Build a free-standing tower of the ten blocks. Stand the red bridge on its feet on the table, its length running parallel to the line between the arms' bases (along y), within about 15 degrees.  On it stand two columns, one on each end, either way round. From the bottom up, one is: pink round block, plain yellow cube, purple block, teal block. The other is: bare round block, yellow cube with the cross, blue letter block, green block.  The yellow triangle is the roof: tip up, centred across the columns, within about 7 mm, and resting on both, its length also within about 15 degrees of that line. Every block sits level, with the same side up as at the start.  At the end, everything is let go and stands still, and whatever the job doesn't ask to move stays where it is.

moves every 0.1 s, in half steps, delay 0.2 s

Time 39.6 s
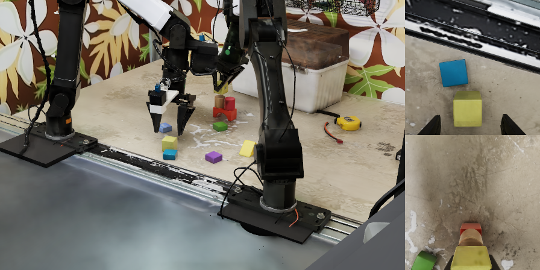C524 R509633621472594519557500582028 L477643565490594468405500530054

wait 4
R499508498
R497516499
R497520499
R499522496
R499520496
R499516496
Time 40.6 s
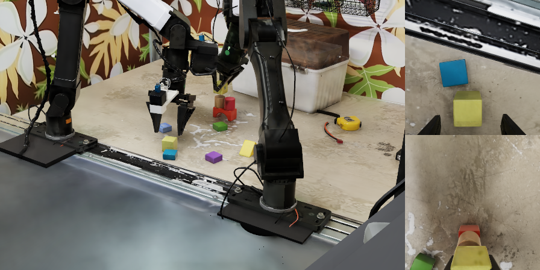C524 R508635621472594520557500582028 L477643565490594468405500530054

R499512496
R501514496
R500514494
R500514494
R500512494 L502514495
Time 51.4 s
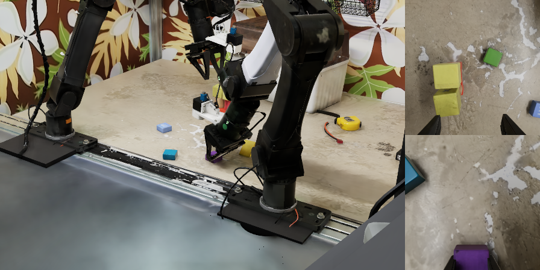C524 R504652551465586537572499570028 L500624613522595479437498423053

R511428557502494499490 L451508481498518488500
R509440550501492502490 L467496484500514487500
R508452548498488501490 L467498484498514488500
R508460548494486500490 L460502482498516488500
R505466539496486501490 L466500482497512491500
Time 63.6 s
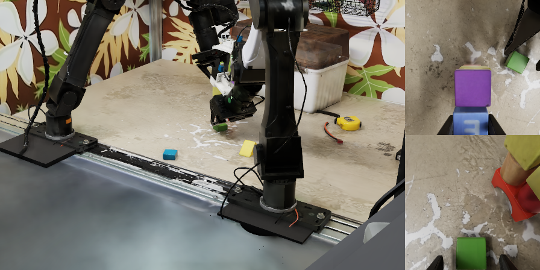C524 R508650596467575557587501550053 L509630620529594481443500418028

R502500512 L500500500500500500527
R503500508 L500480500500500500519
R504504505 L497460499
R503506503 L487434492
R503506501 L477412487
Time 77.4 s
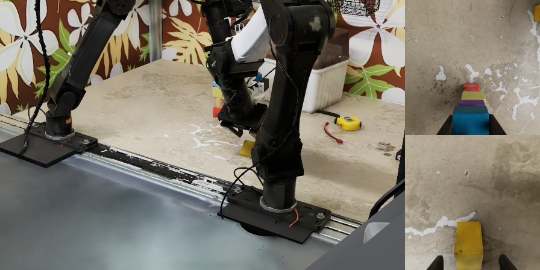C524 R527646561526587542585499448053 L517625614527594480444499417028

R497522516505498502500 L496498506
R496508518506498504500 L493498504
R498504513506498504500 L492498503
R499502509 L492500503
R500504506 L494500500
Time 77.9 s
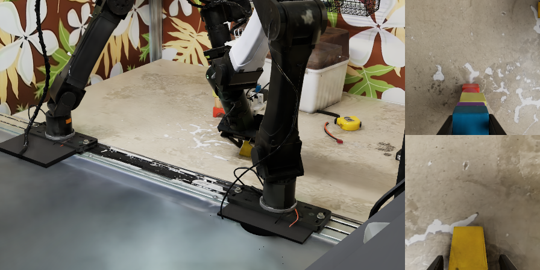C524 R527651562526587542586499448053 L517626615528594480444499417028

R500502506 L494500500
R501502504 L494500500
R501504502 L494500500
R498504501 L496500499
R496502501499498503467 L497500499501500502527
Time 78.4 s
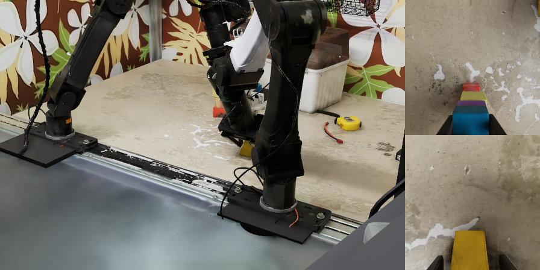C524 R528652563526586543586500448053 L516626615528594480443500418028

R496502501499500503467 L499500498501500502527
R498502501498500501481 L497480499501498502518
R498502501500500500493 L494462502499496503500
R497480503500498500493 L483436518500484500500
R498458505500496500492 L472416537501472497500
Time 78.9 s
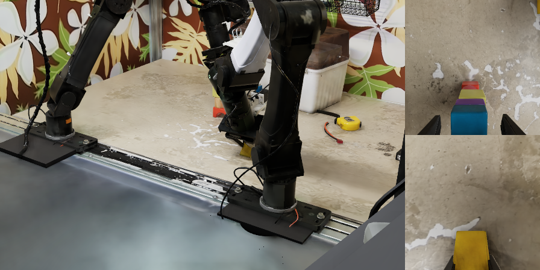C524 R527652563525586543586501449028 L515626615527594480443499418054

R492432520500484500490 L459432546500462500500
R491410535502474499490 L457446548500458500500
R490412537502472499490 L466464537500464500500
R488422540499462498490 L464486538498462501500
R486432541497454497490 L460504543497458503500
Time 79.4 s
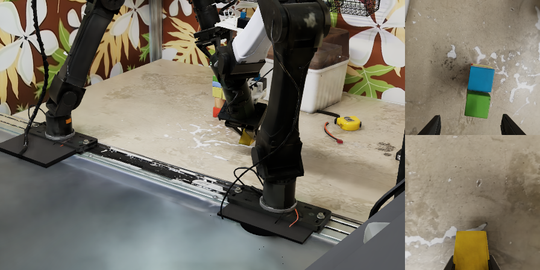C524 R526642568521586547590502456028 L509613624532594487459501409054

R483436548499448496490 L459520552498454501500
R477436556501444496490 L465526558501452497500
R473444558499442496490 L476536553503458497500
R471452558497440499490 L485544549504462494500
R473456558499440498490 L495552546506468494500
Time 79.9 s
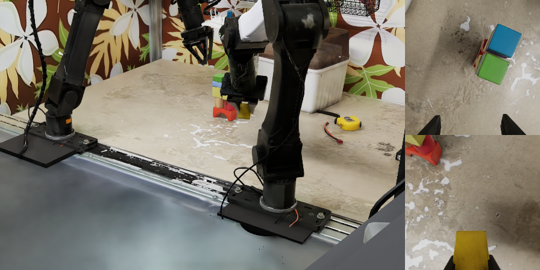C524 R524631578508586550598501482028 L497619631530595491483496401054

R471456556499440498490 L498558543506472492500
R469456557501440497490 L505556540508476491500
R469456557502440499490 L508556537509480490500
R471458556502440499490 L514542533509484490500
R472460554502440499490 L516532528509486490500
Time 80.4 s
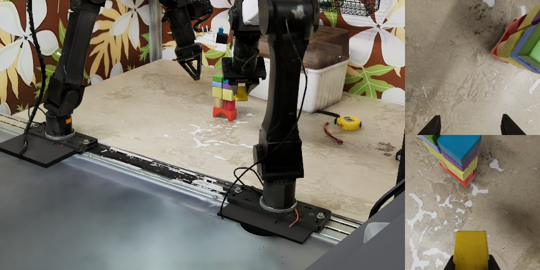C524 R520624591493587549599500515028 L493632635530595495498496400054

R469462553502440499490 L519514525508490491500
R469464551500440500490 L518506521506492494500
R470466548501440502490 L515500518504494494500
R471468546501440502490 L511500515504494494500
R472474541499440503490 L511502513503494497500
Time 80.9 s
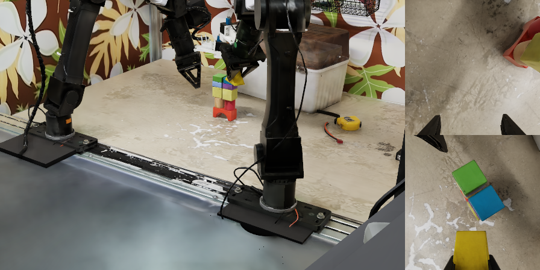C524 R517619605478587545589499546028 L493636637532595499501498400054

R471476538498442501490 L510502511503494497500
R473482520499454503490 L509502508
R475490508497460503490 L506502506
R478496503495466504490 L503504503
R481494513497470503490 L502504499
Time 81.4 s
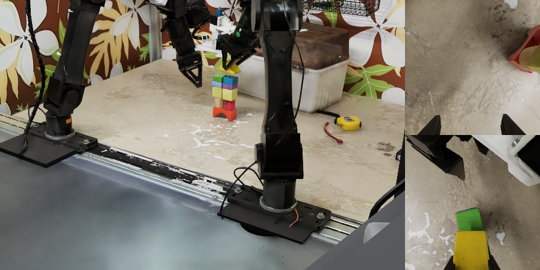C524 R514617614467587537571497570028 L494636639534594501504500400054

R482498510497474503490 L500504500
R485496501495478504490 L499504498
R486498496496482506490 L499504498
R487500494498486505490 L499504498
R490506495498490505490 L499504498
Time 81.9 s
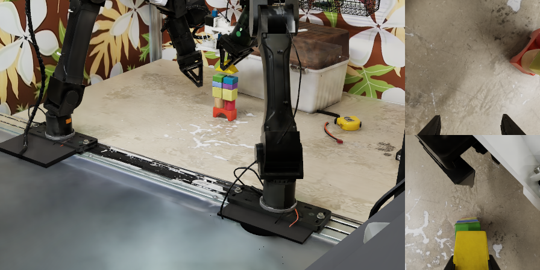C524 R512618618462587532561497580028 L494636639535594502505500400054

R488506496498492505490 L499504498
R489504498498494505490 L499504498
R490500497498494505490 L499504498
R490496495498496507490
R490492495498496507490 L499504498
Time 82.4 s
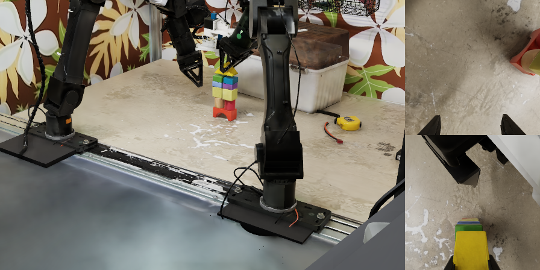C524 R512620618462588530558498582028 L494636639535594502505500400054

R490490497498498507490 L499504498
R490492495498498505490
R492492496
R494496496
R495498498
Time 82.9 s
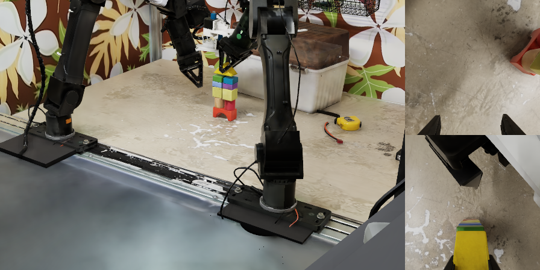C524 R511619618460587529557499582028 L494636639534594501505500400054

hold
hold
hold
hold
hold
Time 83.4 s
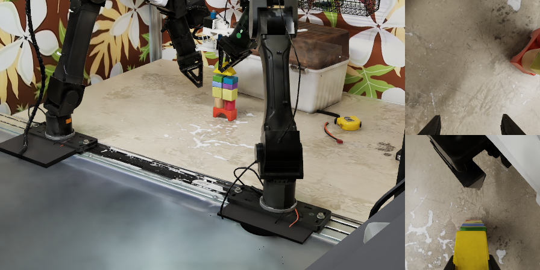C524 R511619618459587528557500582028 L494636639534594501505500400054

R503508501
R507516502
R505516502
R503518501
R504516501
R504516501
R504514501
R504512501
R502510499
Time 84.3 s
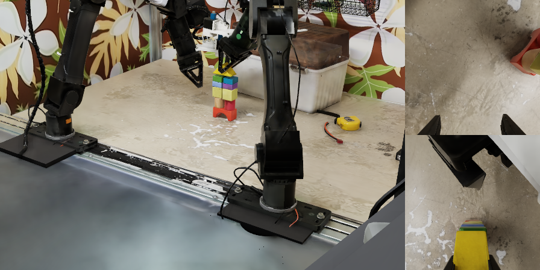C524 R511620618459587528557500582028 L494636639534594501505500400054

R502506499
hold
hold
R502500499502500499527
R502500499502500499527
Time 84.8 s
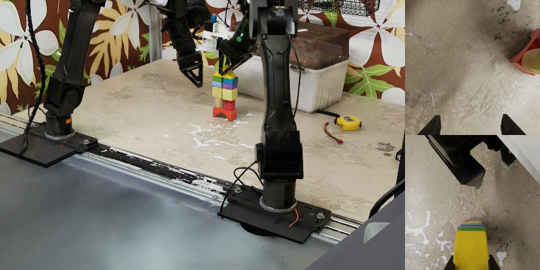C524 R511621618459587528557500582028 L494636639534594501505500400054

R503480497502500499519
R504452499
R523430486
R542416473
R548436460
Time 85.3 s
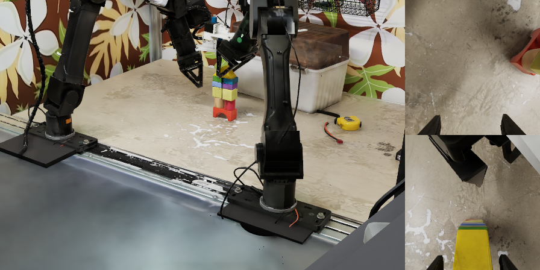C524 R512619618459587529556500583053 L494636639534594501505500400054

R543444458
R526448464
R514458466
R509468470
R504474475
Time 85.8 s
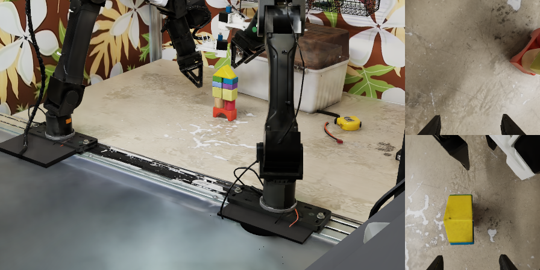C524 R522614614460587529558499581053 L494636639534594501505500400054

R507474477
R509472476
R511468475
R507466478
R502468482
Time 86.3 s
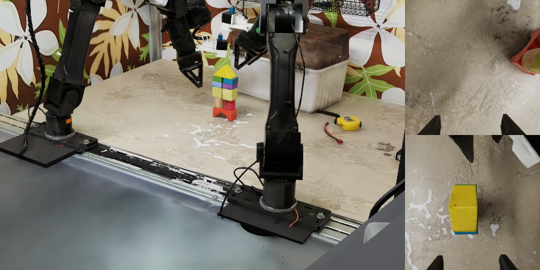C524 R524615612460587528557500582053 L494636639534594501505500400054

R498472482
R494474483
R495472485
R495470487
R495470487
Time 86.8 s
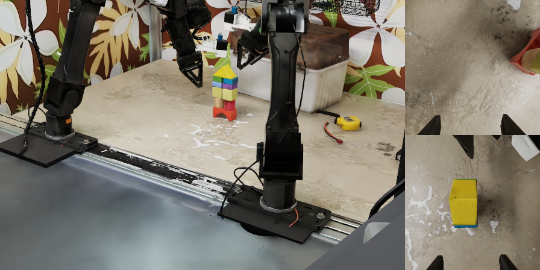C524 R525614611460587528557500582053 L494636639534594501505500400054

R496472489
R497482491
R499494496
hold
R501506502
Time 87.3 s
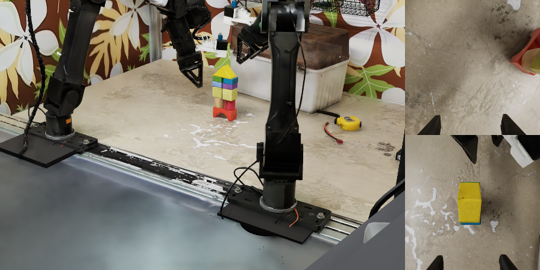C524 R524610610459586529557499582053 L494636639534594501505500400054

R499504503
R499504504
R499504504
R499504504
R499504504
R499504504
R499504504
R501504504
R501504504
R501504504
R499504503
R501504502
R501504502
R501504504
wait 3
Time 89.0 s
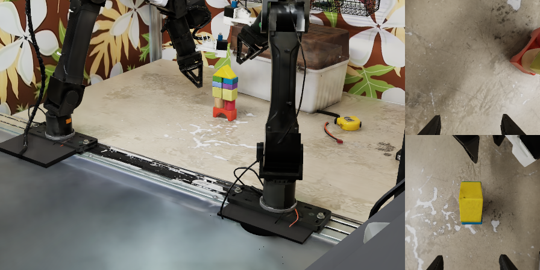C524 R524611610459586529557500582053 L494636639534594501505500400054

hold
hold
hold
hold
hold
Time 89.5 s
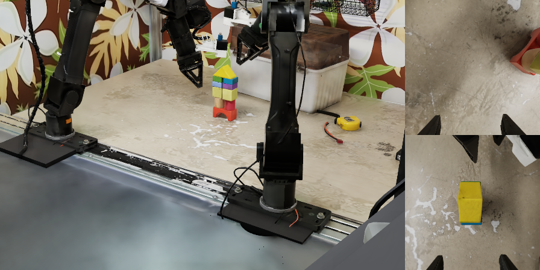C524 R524611610459586529557500582053 L494636639534594501505500400054

done
